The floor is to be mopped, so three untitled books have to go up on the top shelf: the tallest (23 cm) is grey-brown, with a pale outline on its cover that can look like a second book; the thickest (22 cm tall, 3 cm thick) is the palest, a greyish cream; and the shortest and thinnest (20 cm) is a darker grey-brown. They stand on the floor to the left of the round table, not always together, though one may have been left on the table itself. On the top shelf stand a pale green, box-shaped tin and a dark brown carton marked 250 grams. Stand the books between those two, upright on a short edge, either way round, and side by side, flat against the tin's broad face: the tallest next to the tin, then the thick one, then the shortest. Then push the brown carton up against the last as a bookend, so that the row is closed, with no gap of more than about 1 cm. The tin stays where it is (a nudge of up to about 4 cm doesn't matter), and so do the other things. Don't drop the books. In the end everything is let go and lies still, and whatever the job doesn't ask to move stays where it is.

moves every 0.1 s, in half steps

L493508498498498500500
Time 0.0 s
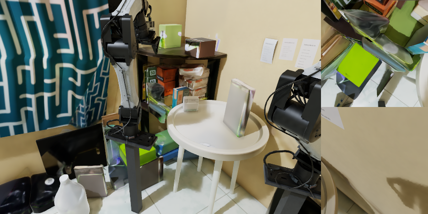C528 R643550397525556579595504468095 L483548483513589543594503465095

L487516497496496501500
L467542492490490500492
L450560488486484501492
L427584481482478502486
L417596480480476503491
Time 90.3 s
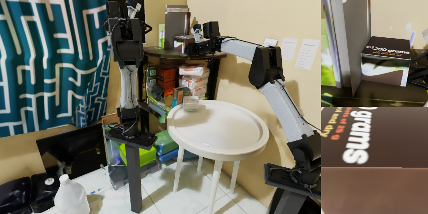C528 R541553515456531584589501546061 L484523503578508562562499422049

R516466463500500502500
R520458456
R525448444
R527438435505500503500
R532428428507500504500
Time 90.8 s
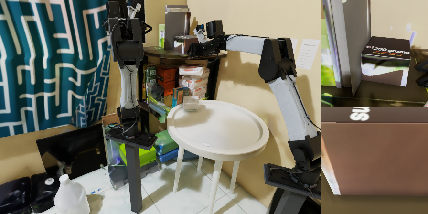C528 R544554507456536583589502546061 L484523503578508562562499422049

R531420426509500504500
R526420440512500505500
R521426451512500505500
R513442468512500505500
R507458480509500504500
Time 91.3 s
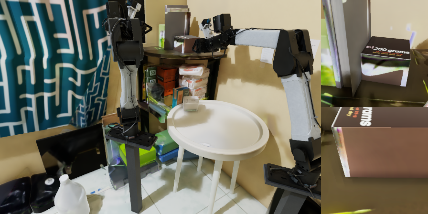C528 R548547499456534583589502546061 L484523503578508562562499422049

R504464484509500504500
R505464486507500504500
R505462486507500504500
R505460486509500504500
R503462487507500504500
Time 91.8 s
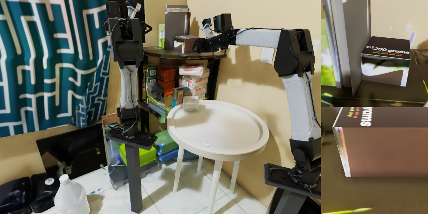C528 R549546498456533583589502546061 L484523503578508562562499422049

R502468491507500502500
R501482496
hold
R498504500
R500506502
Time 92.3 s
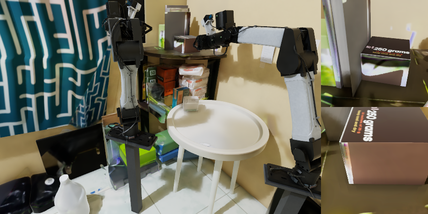C528 R549542497455530584589502546061 L484523503578508562562499422049

R500506502
R500506502
R500504502
R500504502
R500504502
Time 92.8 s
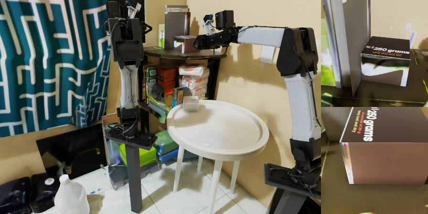C528 R549542497456530584589502546061 L484524503578508562562499422049

R500504502
R500504500
R500504500
R500504502
R500504500
